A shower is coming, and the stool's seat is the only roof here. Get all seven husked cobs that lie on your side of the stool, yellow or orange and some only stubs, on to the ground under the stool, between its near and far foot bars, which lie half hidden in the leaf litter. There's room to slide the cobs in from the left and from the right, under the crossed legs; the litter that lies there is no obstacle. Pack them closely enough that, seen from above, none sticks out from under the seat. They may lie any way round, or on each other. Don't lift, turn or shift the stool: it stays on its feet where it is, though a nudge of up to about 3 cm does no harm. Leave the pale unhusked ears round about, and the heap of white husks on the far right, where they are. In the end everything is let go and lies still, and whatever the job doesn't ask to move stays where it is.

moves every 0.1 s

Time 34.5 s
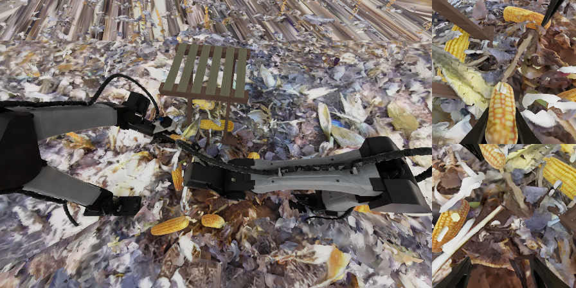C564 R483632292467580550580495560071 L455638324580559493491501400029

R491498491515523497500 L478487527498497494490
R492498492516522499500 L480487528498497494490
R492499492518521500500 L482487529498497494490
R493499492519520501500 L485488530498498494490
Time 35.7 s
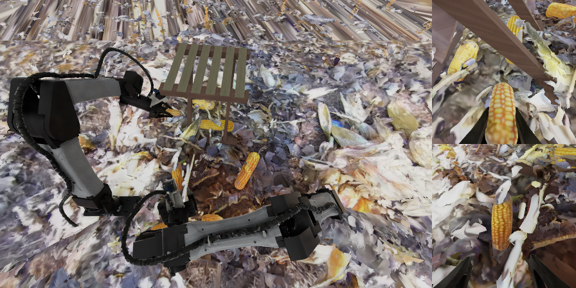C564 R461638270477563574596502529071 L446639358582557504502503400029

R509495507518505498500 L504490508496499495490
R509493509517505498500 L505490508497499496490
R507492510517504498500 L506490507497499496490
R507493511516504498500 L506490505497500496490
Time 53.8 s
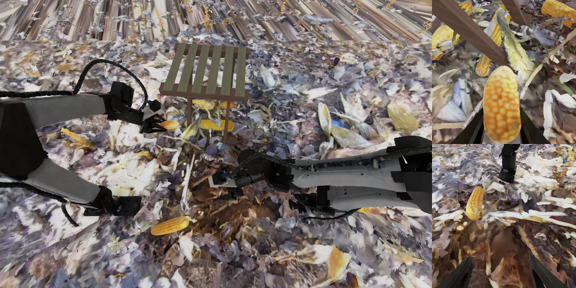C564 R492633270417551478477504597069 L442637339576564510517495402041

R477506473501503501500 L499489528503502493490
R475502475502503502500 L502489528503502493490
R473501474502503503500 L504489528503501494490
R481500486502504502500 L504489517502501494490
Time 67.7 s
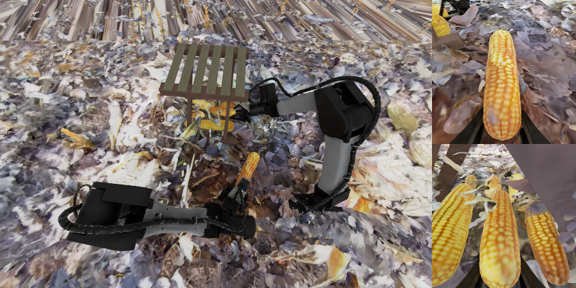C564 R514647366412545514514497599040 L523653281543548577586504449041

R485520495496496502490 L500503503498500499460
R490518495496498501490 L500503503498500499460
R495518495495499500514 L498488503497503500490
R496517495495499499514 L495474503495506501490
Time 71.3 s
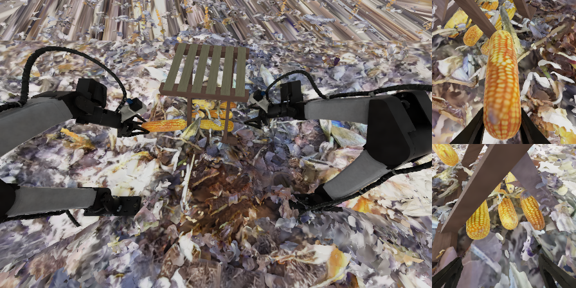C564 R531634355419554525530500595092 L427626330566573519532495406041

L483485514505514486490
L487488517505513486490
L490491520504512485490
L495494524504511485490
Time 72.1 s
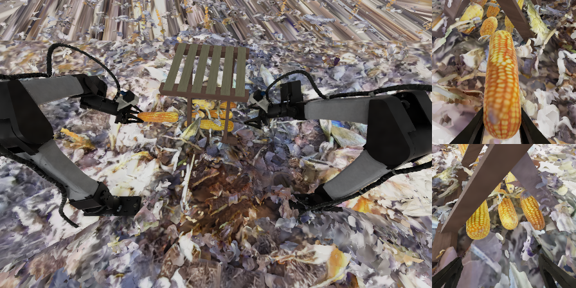C564 R531634355419554525530500595092 L415637350574566509514498401041

L518488515502505487490
L521486513501505487490
L522486516501504486490
L521486510499503487490
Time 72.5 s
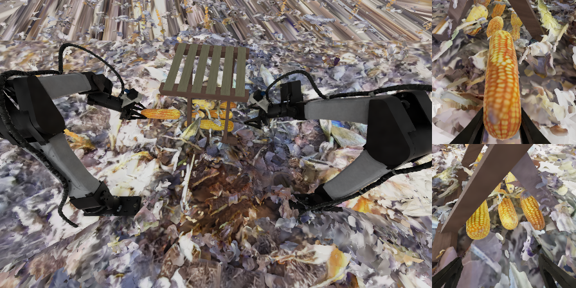C564 R531634355419554525530500595092 L416640357576564508510501400041

L521484505498503487490
L520481505499503488490
L521481506499502487490
L521481503498502488490
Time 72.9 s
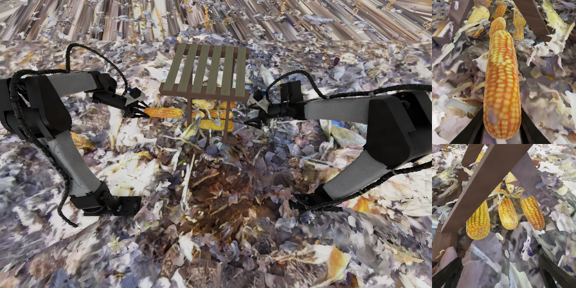C564 R531634355419554525530500595092 L418642360577563507507502400041

L520481502498502488490
L519481502498502488490
L519481502498501488490
L519481501497501488490
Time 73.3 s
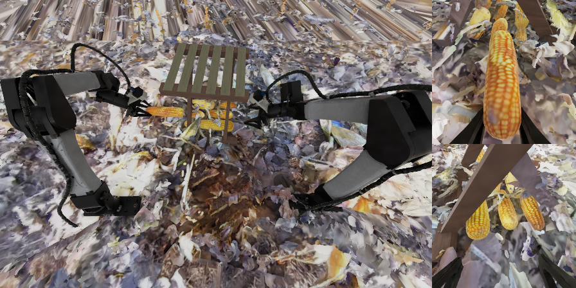C564 R531634355419554525530500595092 L419643363578562506505503400041

L518480499497501488490
L516479498497501489490
L515478495497500489490
L515478494497500489490
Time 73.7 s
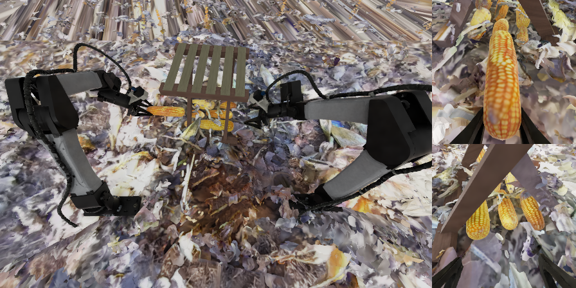C564 R531634355419553525530500595092 L420643364578562506505503400041

L515478494497500489490
L515478494497500489490
L513479494497500490490
L510482497498500492490
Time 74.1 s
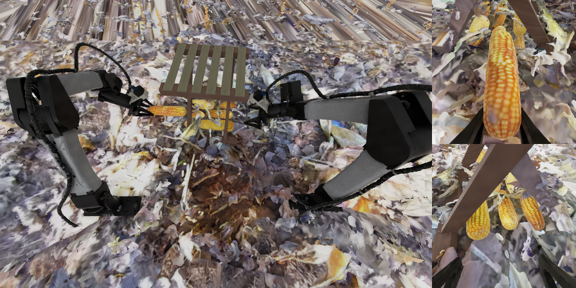C564 R531634355419553525530500595092 L422641362581558503504500400041

L507485499499499494490
L504489500501499496490
L502493500
L500495500
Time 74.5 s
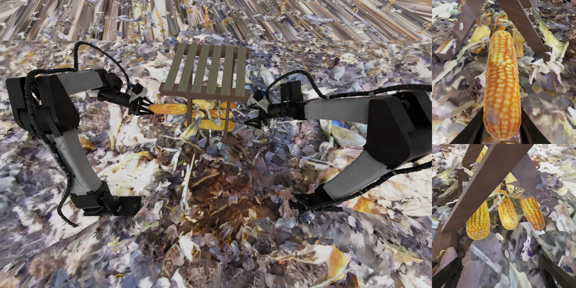C564 R531634355419553525530500595092 L424638362584554504505499400041

L500497499
L499497499
L499498499
hold
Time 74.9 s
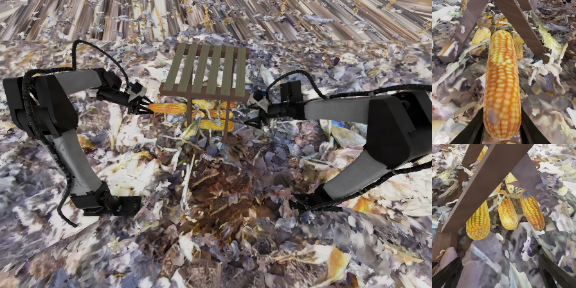C564 R531634355419553525530500595092 L424637362584554504505500400041

L499503500
L499504500
L499503501
L499503501
L499502501
L499502501
L499502501
L499502500
L500502500
L510505506499502500490
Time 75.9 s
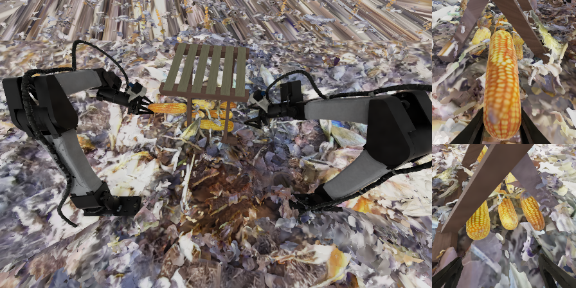C564 R531634355419553525530500595092 L424637362584554505505500400041

L520507511499503499490
L529508515499504498490
L534511516498504497490
L534512514497503496490
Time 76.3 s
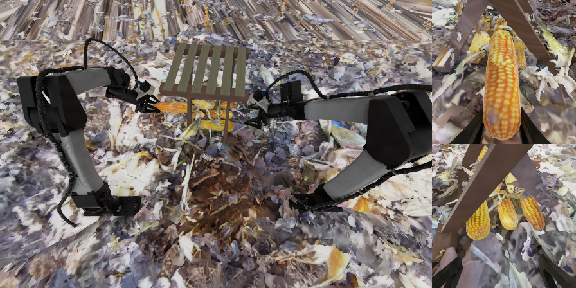C564 R531634355419553525530500595092 L433638365584554500500500400041

L534510514498503495490
L534507514499503494490
L536505513499504494490
L537505511499504493490
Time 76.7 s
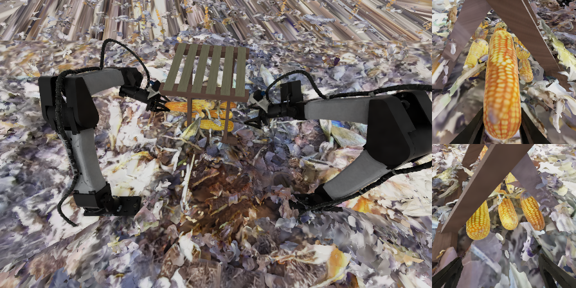C564 R531634355419553525530500595092 L443640368585552496495500400041

L537506510499504493490
L537506509499504493490
L537506510500504493490
L537505512500504492490
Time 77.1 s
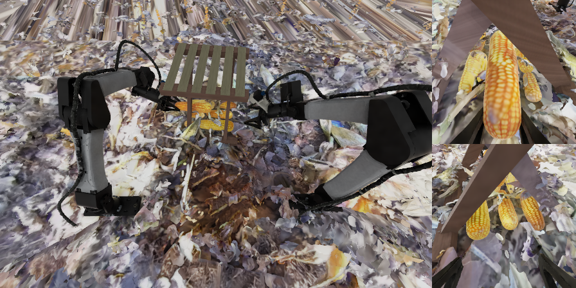C564 R531634355419553525530500595092 L455641369587548491490500401041

L537506513500503492490
L534507517500502493490
L530508520500500494490
L523508521500499496490
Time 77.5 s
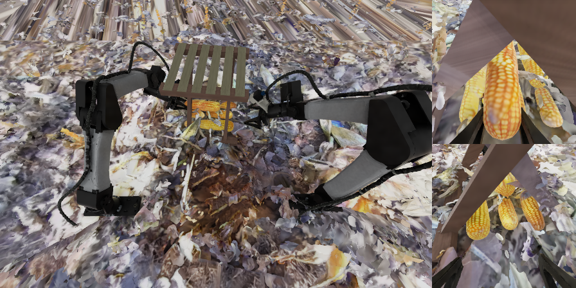C564 R531634355419553525530500595092 L465642373589545489487500401041

L517508519499498497490
L512507515499498498490
L509506511
L507506508500500498514
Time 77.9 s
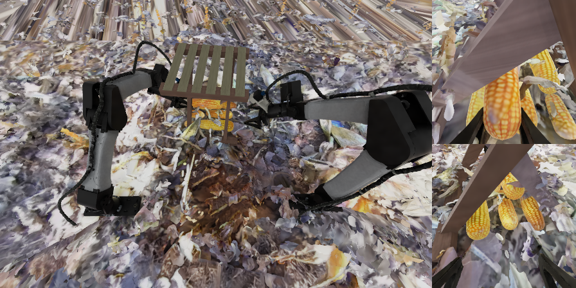C564 R531634355419553525530500595092 L468643376589544490489498401041

L506506506501500498514
L506506505501500498513
L504510504
L490508503501498502500
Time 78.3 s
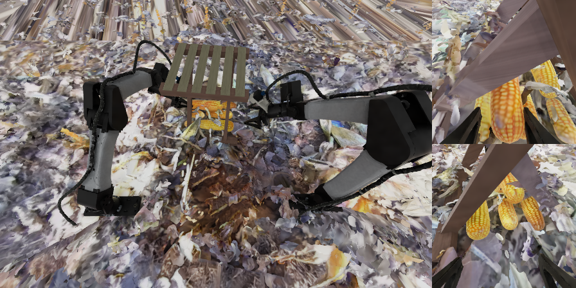C564 R531634355419553525530500595092 L469641377591541490489499401054

L476504503501496504500
L466498501501494505500
L460486503503492506500
L458474504505491507539
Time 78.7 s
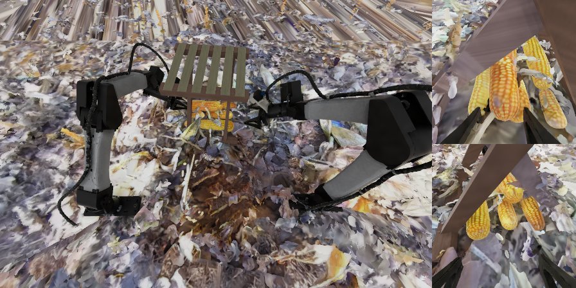C564 R531634355419553525530500595092 L462641375591542493494494400064

L461470502506491508539
L467472497505492509519
L470477493503492510500
L473480492502492510500
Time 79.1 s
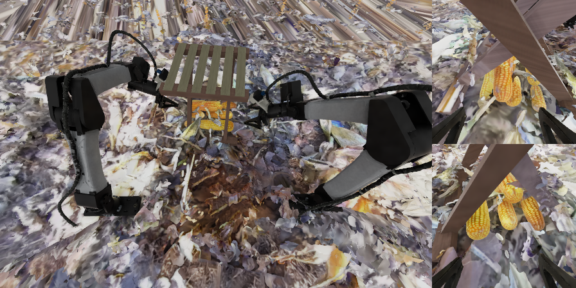C564 R531634355419553525530500595092 L453630374590545501501499400092

L474481491500491510500
L480489495500493508500
L485497499500495507500
L489505502500496506500
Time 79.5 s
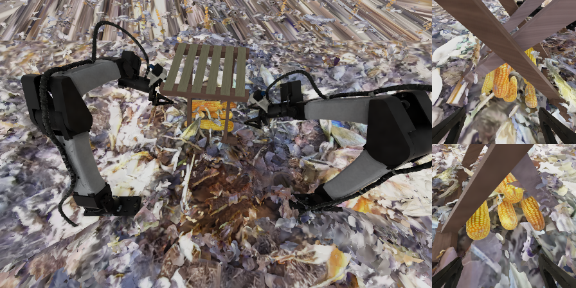C564 R531634355419553525530500595092 L450624372588546505506500400092

L490510502499497506500
L491509502499497506500
L491507503500497506500
L492506503500497505500
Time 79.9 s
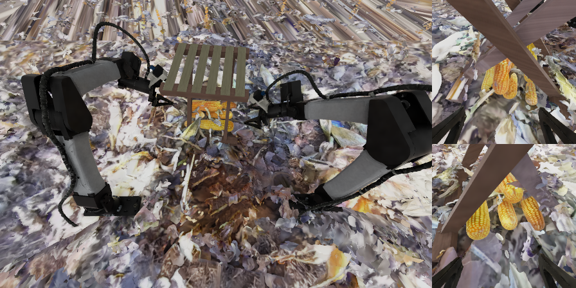C564 R531634355419553525530500595092 L448626372587549506507499400092

L494504501500498504500
L497501501
L499497501
L500496500
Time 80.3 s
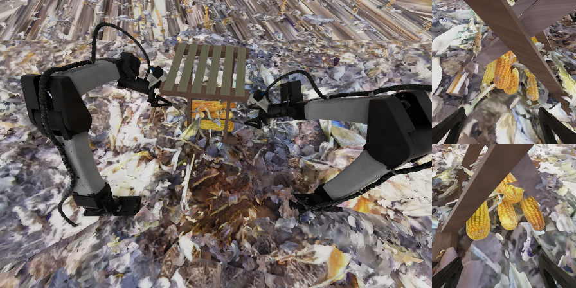C564 R531634355419553525530500595092 L447627372585552507509499400092

L501496500
L501497500
L501498500
hold
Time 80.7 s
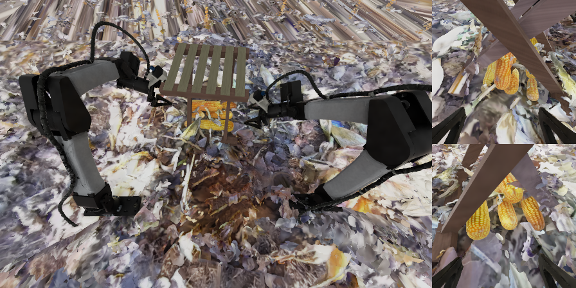C564 R531634355419553525530500595092 L447626372585552507509500400092

hold
hold
hold
hold
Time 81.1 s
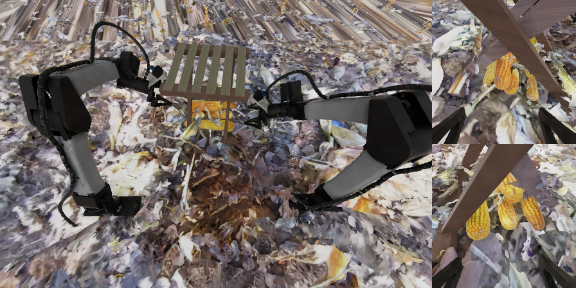C564 R531634355419553525530500595092 L447626372585552507509499400092

hold
hold
hold
hold
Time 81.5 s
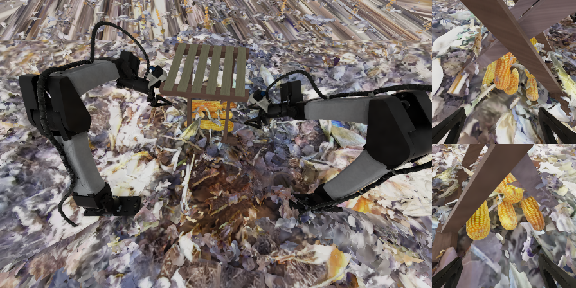C564 R531634355419553525530500595092 L447626372585552507509499400092

hold
hold
hold
hold
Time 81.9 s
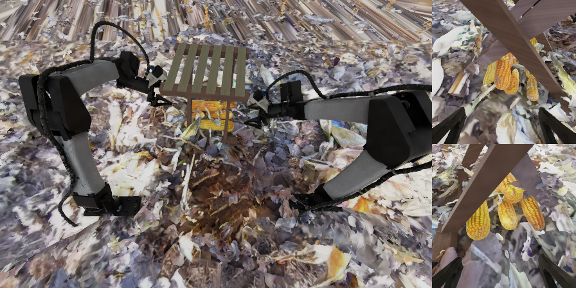C564 R531634355419553525530500595092 L447626372585552507509500400092

done
